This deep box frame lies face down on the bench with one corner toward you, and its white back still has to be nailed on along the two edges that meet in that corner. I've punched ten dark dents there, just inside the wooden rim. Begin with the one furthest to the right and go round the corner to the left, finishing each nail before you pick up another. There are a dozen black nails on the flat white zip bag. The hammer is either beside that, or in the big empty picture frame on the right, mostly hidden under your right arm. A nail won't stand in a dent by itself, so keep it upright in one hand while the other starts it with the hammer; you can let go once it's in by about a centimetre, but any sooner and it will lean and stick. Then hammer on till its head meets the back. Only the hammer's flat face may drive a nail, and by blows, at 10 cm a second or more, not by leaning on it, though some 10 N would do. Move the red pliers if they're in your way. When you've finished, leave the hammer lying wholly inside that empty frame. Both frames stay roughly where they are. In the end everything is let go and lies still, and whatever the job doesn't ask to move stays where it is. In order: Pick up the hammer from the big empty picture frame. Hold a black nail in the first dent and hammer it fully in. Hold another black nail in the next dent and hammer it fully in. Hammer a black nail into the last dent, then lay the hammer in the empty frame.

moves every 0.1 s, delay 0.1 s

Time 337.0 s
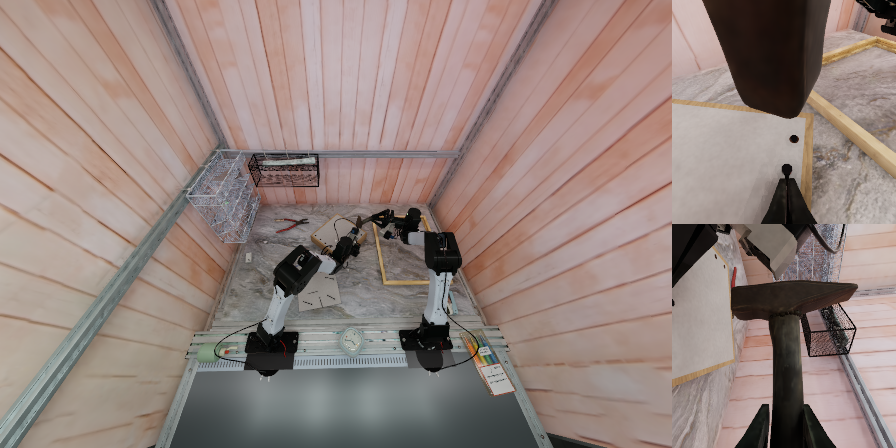C551 R550672408403498524504400508021 L533699394549535580585499448003

R499502495501500501490 L500489500501500500509
R498503494 L500486503
R499519494 L498482498503500497500
R499536494 L495479494503500496500
R499551495 L493475490504500495500
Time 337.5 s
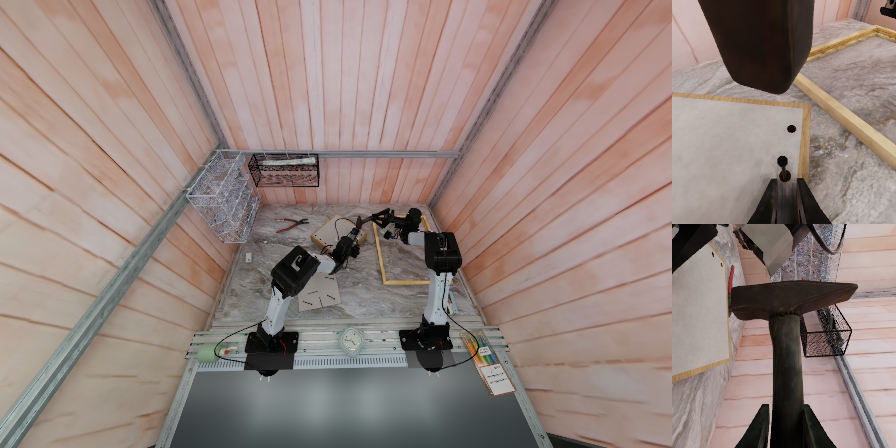C551 R550671407403496524505400503021 L531699391548540578585501447012

R498565497496500501490 L494471490505500493500
R498577497493500501490 L496466491506500492500
R498577496493500500490 L498461492507500491500
R499541494494500500490 L498458493503497491500
R499508493496499500490 L498454495499494491500
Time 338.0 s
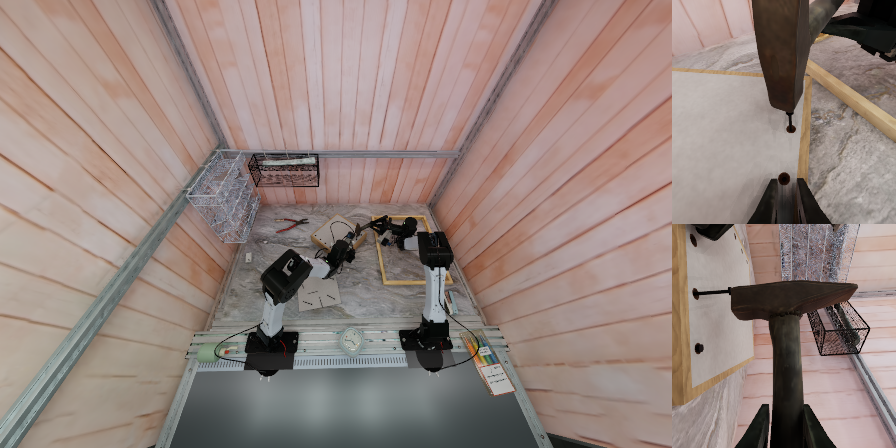C551 R551685408403495524506400503021 L525699384546546576585501447012

R498497493495499500490 L500452496497493490500
R498483493495499500490 L498450497496492489505
R498469493496499500490 L498449500497490489505
R498463493497499500490 L499447503498490488500
R498494494496499500490 L502446508500490488500
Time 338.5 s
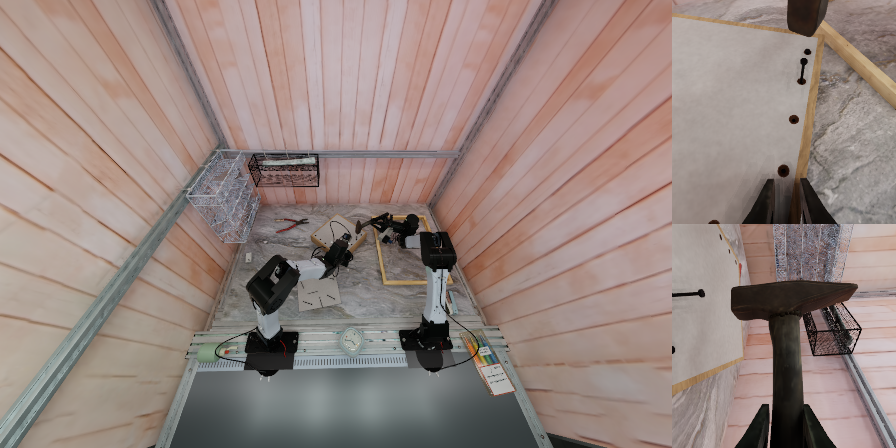C551 R551674407403495524506400502021 L517699375536565567589497455017

R498528495494499500490 L504446510502491487500
R498557497492499499490 L505448512503492487500
R498571498492499499490 L504449513503492487500
R498579497492499500490 L505448514504492487500
R498577495494499500490 L506448515504492486500
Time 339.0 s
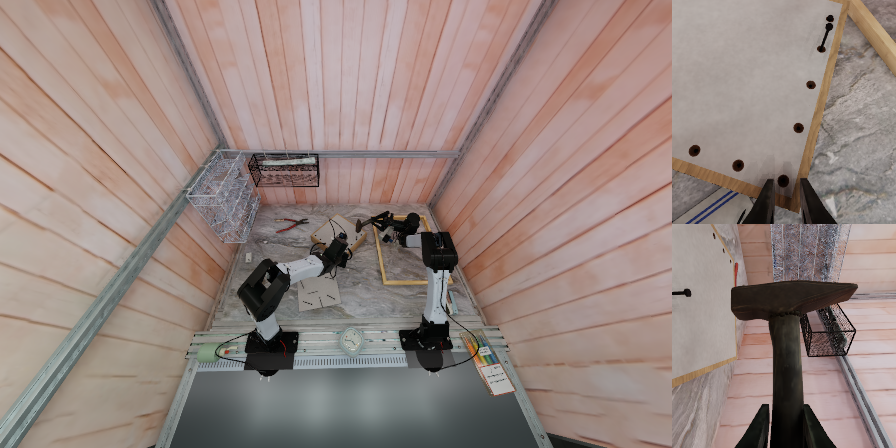C551 R551681408403496524505400504021 L512698370528575559593494463017

R498541494496499500490 L505448516504491486500
R498508493 L505450517504491487500
R498497493496499499490 L506451517504492487500
R498483493496499499490 L506453517504492487500
R498470492496499499490 L505454517503492487500
